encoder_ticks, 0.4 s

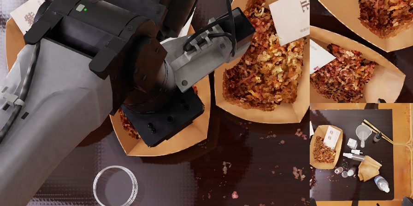R joints -13 76 100 -85 -6 -12, 273 -272 319, 47 1 -88, 1 -100 -1, 92. L joints -23 106 78 -62 -2 31, 316 108 76, 3 5 -100, -81 -59 -5, 34. Camera 173 -61 752, 20 25 -95, 5 -97 -25
1899,2918,3185,1077,1977,1909,92,1786,3249,2940,1344,2020,2396,34

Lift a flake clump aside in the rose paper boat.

1899,2918,3185,1077,1977,1909,92,1794,3291,2925,1387,2051,2552,34
